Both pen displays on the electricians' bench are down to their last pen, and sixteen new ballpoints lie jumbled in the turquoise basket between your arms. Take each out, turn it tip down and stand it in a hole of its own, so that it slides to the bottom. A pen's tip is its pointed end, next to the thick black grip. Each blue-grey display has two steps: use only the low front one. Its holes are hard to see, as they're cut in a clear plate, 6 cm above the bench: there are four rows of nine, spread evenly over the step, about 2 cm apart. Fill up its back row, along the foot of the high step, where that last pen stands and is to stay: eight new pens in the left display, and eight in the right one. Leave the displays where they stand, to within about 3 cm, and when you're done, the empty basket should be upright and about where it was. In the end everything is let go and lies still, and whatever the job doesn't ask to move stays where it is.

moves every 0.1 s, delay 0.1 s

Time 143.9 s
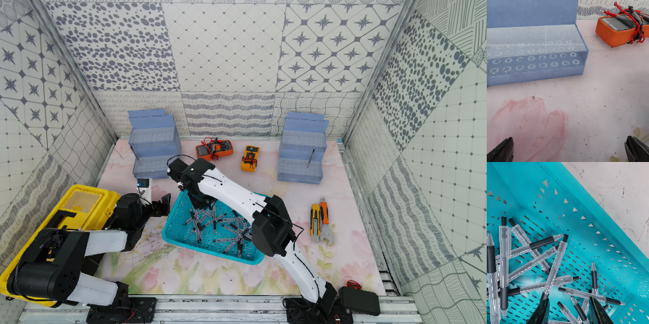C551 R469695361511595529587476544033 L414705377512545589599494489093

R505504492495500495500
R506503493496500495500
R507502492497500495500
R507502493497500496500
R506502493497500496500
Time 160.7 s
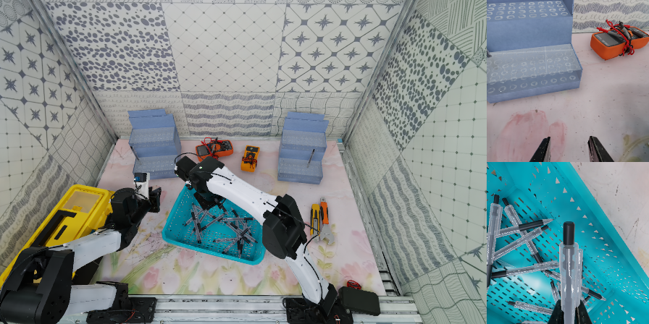C551 R477683362505593536583476551009 L416691377516541590599500483033

R530449529522507515492 L520481490497519514500
R527462526519505513492 L521489488496518514500
R528469526520504512492 L526492487498519514500
R530469528522504513492 L531490487500520514500
R527469527522503512492 L529490489501519512500
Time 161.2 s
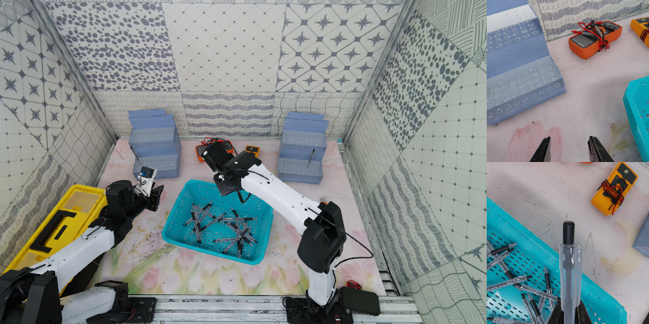C551 R493674369498585553590479537009 L423686374526547584592515463033

R527470529524503513492 L531491489502518512500
R527473531525503513492 L532491489503519512500
R525476528523503512492 L531491489503517511500
R525473530525503512492 L530489490504517511500
R525471531527502512492 L531489489505517512500
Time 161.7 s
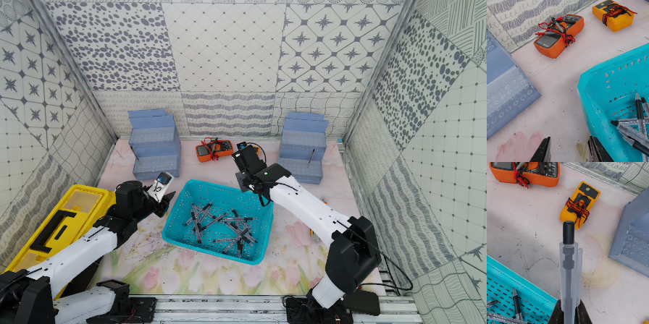C551 R507673377495572569595481526009 L434687369537551577579527444033

R523471527525501511492 L528489491505516511500
R524469528526501511492 L528490490504515512500
R524467529528501512492 L528490491504515512500
R522468526526500511492 L527491492504514511500
R524467527528500510492 L527495491503515512500
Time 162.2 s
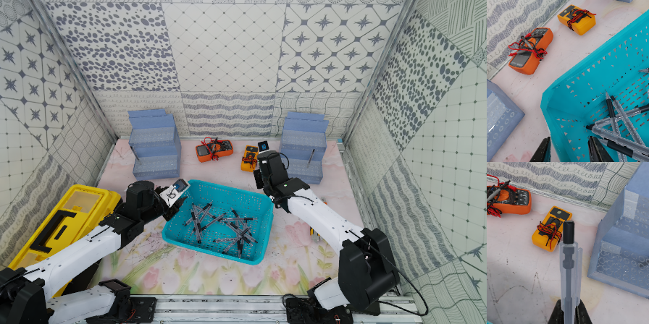C551 R522675384497556583598484515009 L447685364547554571561539431033

R524464528530500510492 L528498490502515513500
R522464524528500508492 L526497491502514512500
R525462525529501508492 L527497491503515512500
R526460525531500507492 L527497490503515513500
R525464523529500506492 L526497491502514512500
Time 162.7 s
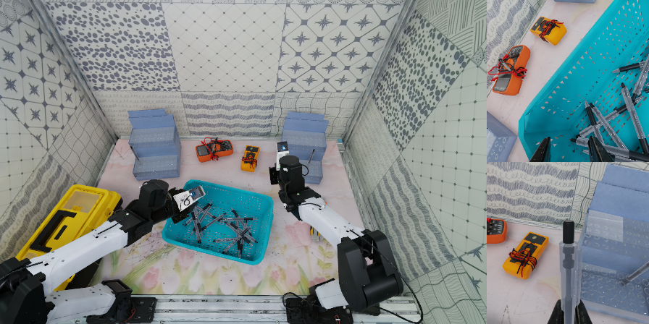C551 R535673392499535594599488505009 L458685360551559562540547422033

R527469523528501505492 L527497490503515512500
R526470524529501504492 L527498490503516513500
R524470520528500503492 L525498490502514512500
R526474519528501502492 L528498489502516513500
R527475518529501502492 L530498487502517513500
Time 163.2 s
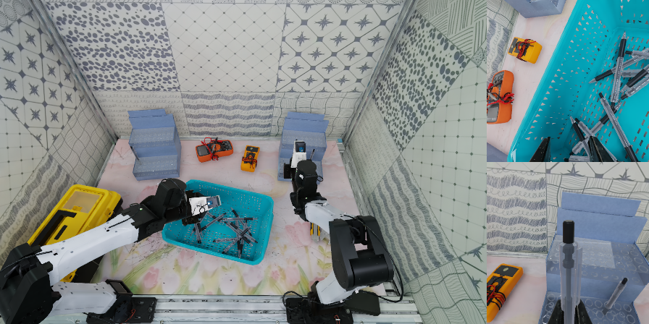C551 R549673400506514599600492496009 L469685355554565553517553417033

R521476514526500501492 L525499489502514511500
R520484512522499500492 L527500487502516513500
R519488510519498500492 L530500486502517515500
R513487507516497499492 L524499490502514512500
R510495509512497499492 L525500488502515512500
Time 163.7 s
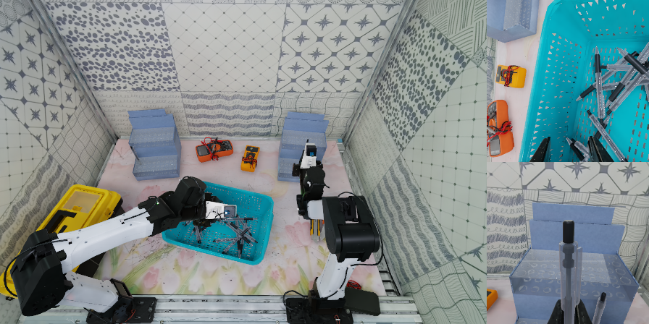C551 R560679406510501600599494490009 L483684350555571544491557418033

R505497511512496499492 L524502487502517514500
R503498513511496499492 L531503485502520516500
R502495512510497499492 L531506484502521517500
R499483508510497499492 L518508487501516514500
R498476506511497499492 L511512489501515513500
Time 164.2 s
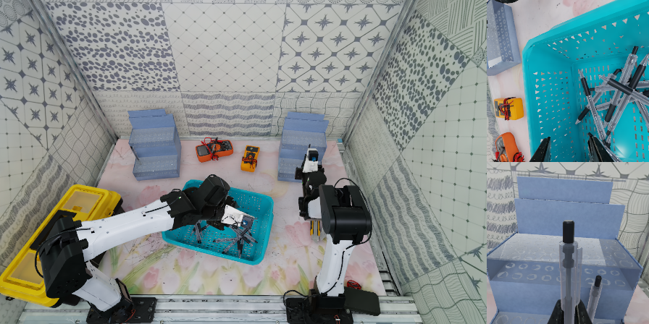C551 R562687410509499600599494491009 L494686346551579534465556425033

R498477504510497499492 L507513491501514512500
R499481504509498499492 L510512492501514512500
R499483503508498499492 L509509492500512509500
R499483503507498499492 L506508493500511508500
R499482502507498499492 L504507493500510508500
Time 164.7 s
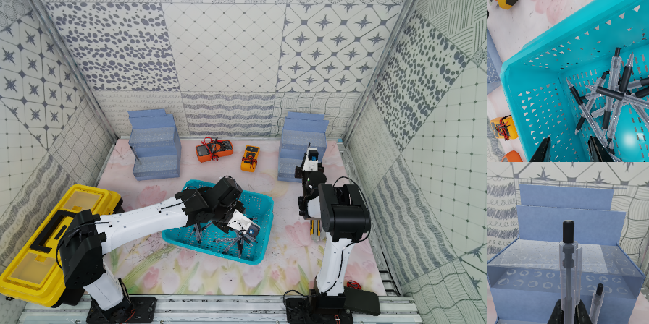C551 R562686410508496600600494492009 L497690344546584529449552431033

R499482502507498499492 L505508494500511508500
R499484502506499499492 L505509493500511508500
R499489501504499500492 L504508493500510507500
R499494500 L503507493499509506500
L503505494499508505500
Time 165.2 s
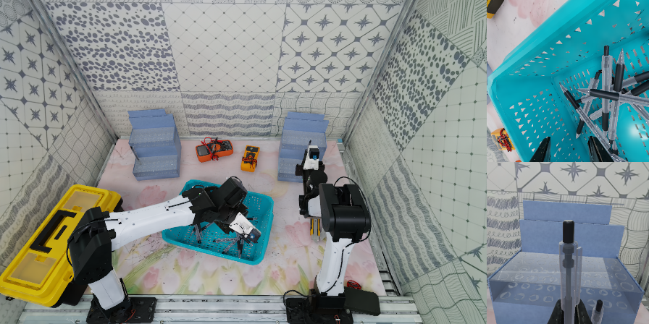C551 R562681411506490599600494493009 L498693343542587526439548438033

L502503495499506504500
L502502494499504503500
L501501494498503502500
L502500495498503502500
L502500496498502502500
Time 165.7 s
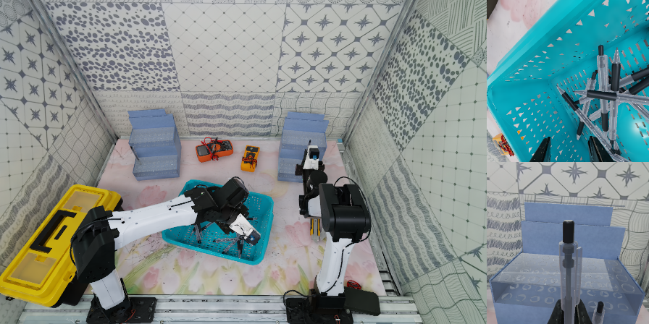C551 R562681411506490599600494493009 L498694343541588525435547440033

L502501496
L501502495
L500502496
L500501498
hold
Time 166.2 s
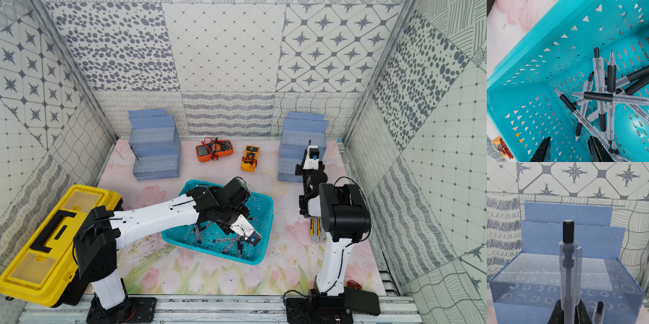C551 R562681411506490599600494493009 L499694342540589523434545440033

hold
hold
hold
R501500505 L500498501499497499500
R501500509 L500496501497495498500
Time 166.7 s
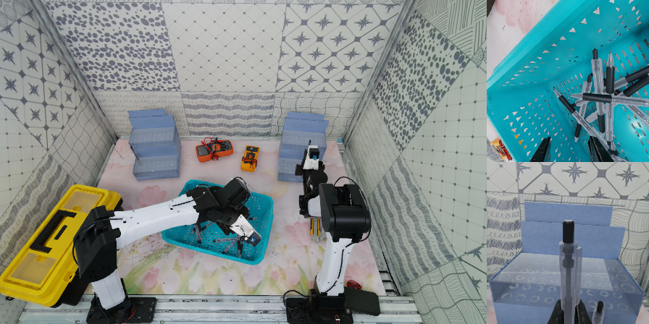C551 R562681411506491599600494493009 L499694342540589523434545440033

R502499518500500499492 L500490501494488497500
R502501525499500499492 L500485501490482496500
R502513524497500499492 L498483502487477496500
R501527519494500499492 L496484501485475497500
R502533511494500499492 L494489500484473498500
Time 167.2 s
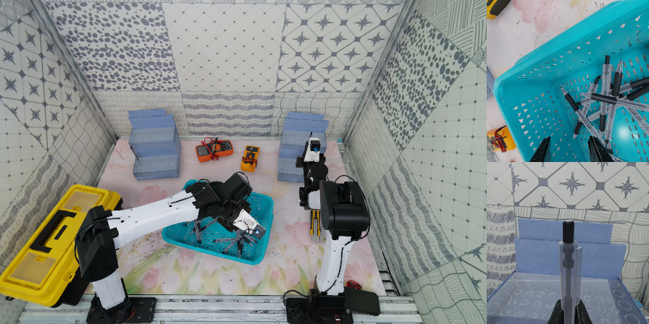C551 R563678418507487599600495493009 L500687343541589522447542427033

R504531506495500499492 L492492500483472498500
R505521503497500499492 L491497500483472498500
R505512502 L491499501483471498500
R503507502 L491501504484471498500
R500507502 L492502505484470498500
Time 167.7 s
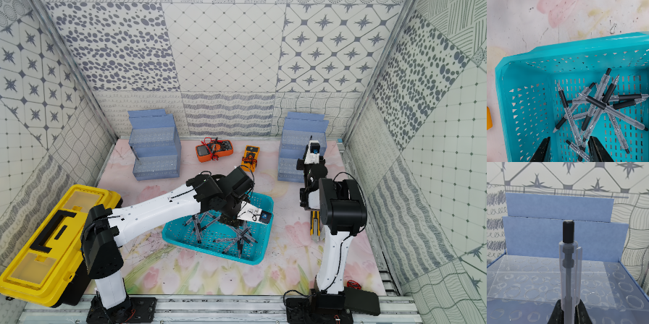C551 R566684419508492599599494492009 L500685342538591517473529408033

R498507502 L492502505484471498500
R498507502 L492501505485471497500
R498507502 L492501506485470498500
R498508502 L493501506486470498500
R498511502 L494501506486470498500
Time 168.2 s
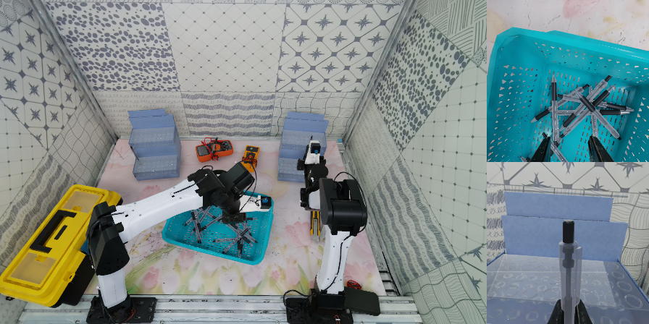C551 R566685419507492599600494492009 L498685344535593514505513401033

R499512501 L493502506486470498500
R499514500 L492501506486470499500
R498515500 L492500507486470499500
R499517500 L493501507486470499500
R499517500 L492502506486470499500
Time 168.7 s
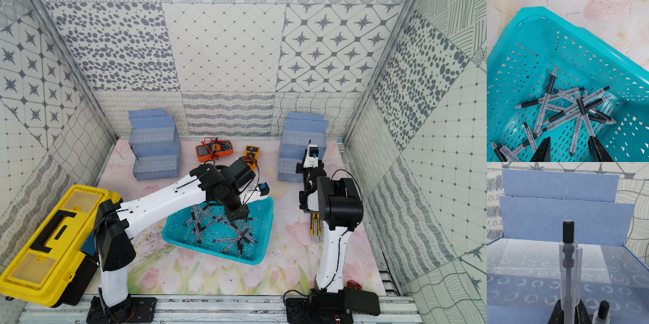C551 R565692419507494600600494493009 L498685345533594510537497407033

R498511500502500499514 L492502506486470500500
R498504500502500499509 L492502506486470500500
R499498500503500499507 L492501506487470500500
R498497500 L491502505487470501500
R498499498 L491502506487470501500
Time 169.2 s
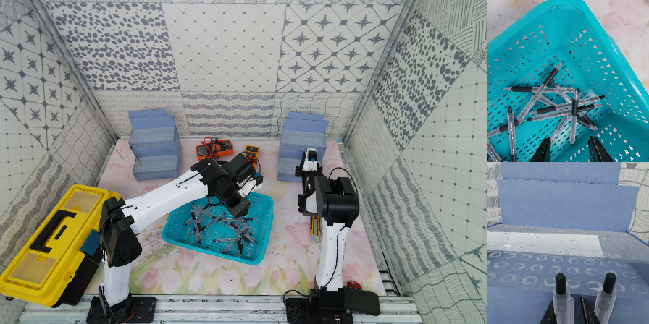C551 R566695419507492599600494493018 L496685347531595506565483426033

R498501495 L492502506487470501500
R498500484498500500500 L491502506487470502500
R497498473495500500500 L491502506487470502500
R497488466489500500500 L491502506487470503500
R497468467486500500500 L490503506487470503500
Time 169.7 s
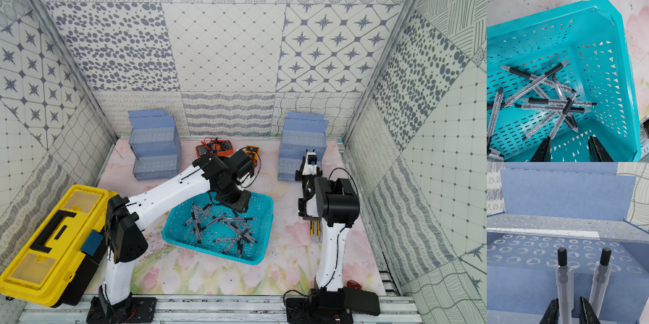C551 R565698413507499600600494493018 L496685348530595502585474454033

R497466477488500500500 L490503505487470503500
R498483484487500500500 L490503505487470503500
R499512490486500500500 L490503505487469504500
R499527492486500500500 L490503505488469504500
R499521493490500500500 L489504505487469505500
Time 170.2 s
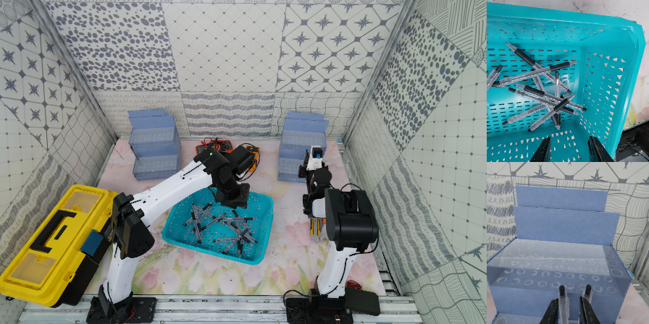C551 R564686408507506600600494494018 L495685350529596499595471488033

R499512494494500500500 L489504505487470505500
R499507495496500500500 L489503505487470505500
R499505495497500500500 L488504504487470505500
R499502496 L488503503487469506500
R499498497 L488503503487469506500
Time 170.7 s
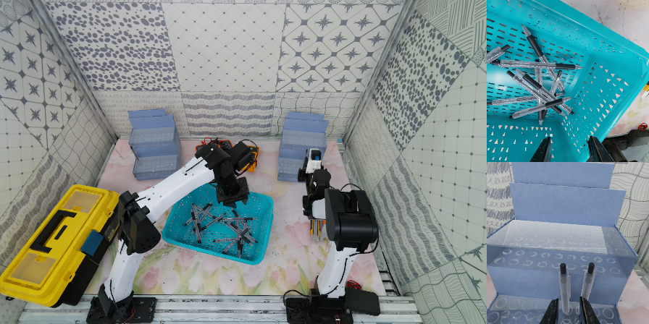C551 R564690407507511599600494494018 L495685352528596495594474523033

R499495499 L489504504488469507500
R499496499 L488505503487470507500
L488505502487470507500
L487505501487470507500
L487509501487469508500
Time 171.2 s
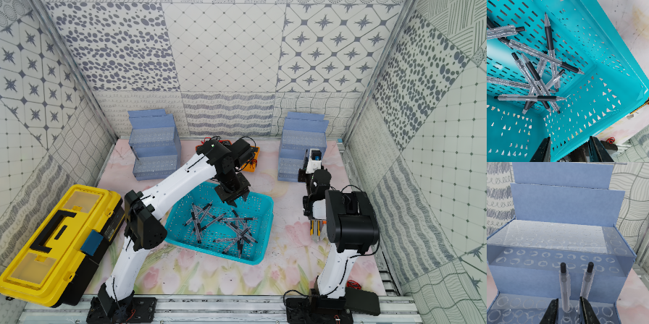C551 R564688406507511599600494494018 L495685353527596492581482555033

L488513501487469508500
L489519501487471508500
L489521500489474508500
L489522500490478507500
L491519501492483506500
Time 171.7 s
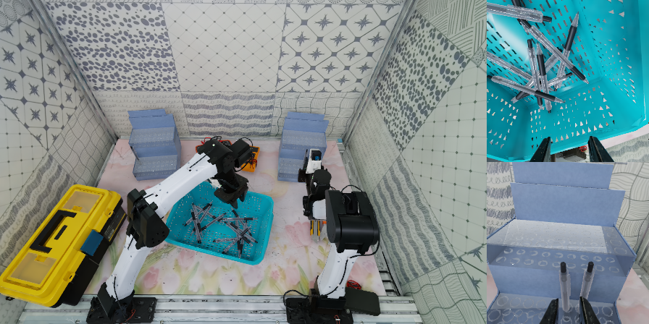C551 R564689406507511599600494494018 L493689353525596488562494578033

L492514502494485505500
L492513503495486505500
L492517501494486506500
L491518501494486506500
L491516501495489505500
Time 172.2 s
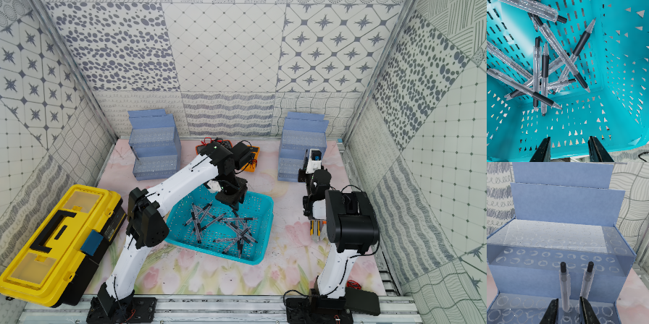C551 R564689406507511599600494494018 L494691353525596487551499586033

L491514501496491505500
L491511501496493504500
L491509500497495504500
L490509500497496504500
L490508499497496505500
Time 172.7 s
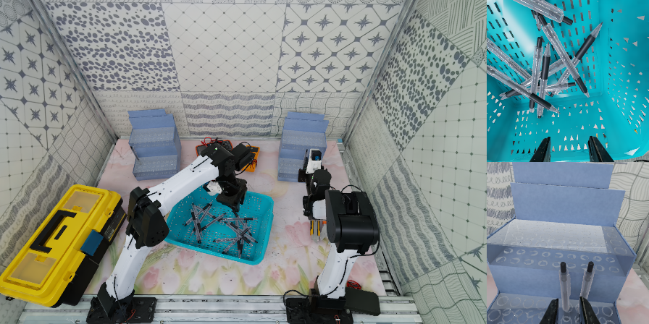C551 R564689406507511599600494494018 L494693353525596486546501589033

L490508500497496505500
L490507500497496505500
L491507499498497504500
L492506498498498504500
L494504498499499503500
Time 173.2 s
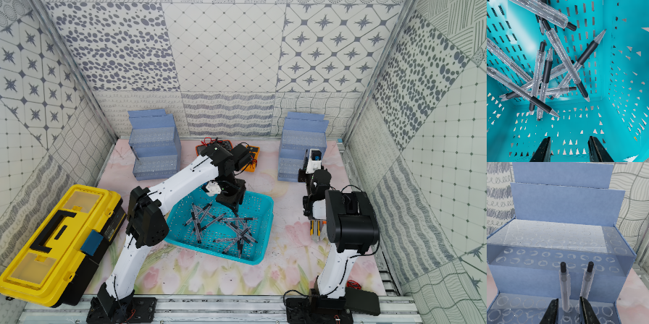C551 R564689406507511599600494494018 L492695353523596484543504590033

L497499500
L498499500
hold
hold
hold
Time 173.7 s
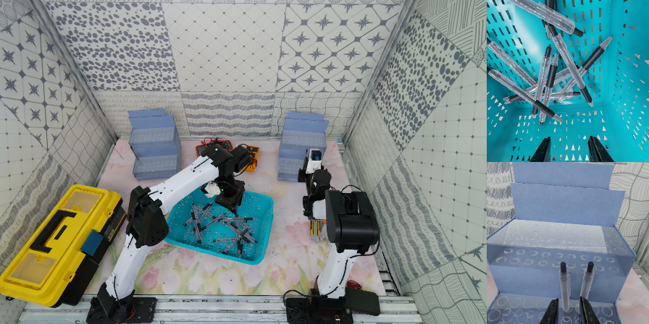C551 R564688406507511599600494494018 L492695353522596484543505590033

hold
L500498500
L500498500
L501497500
L500497500
L501497501
L501497501
L501497501
L501497501
L501497501
L501497501
L501497501
L501500502504500499492
L500503503507500498492
L500518504511498497495
L501530507516495496500
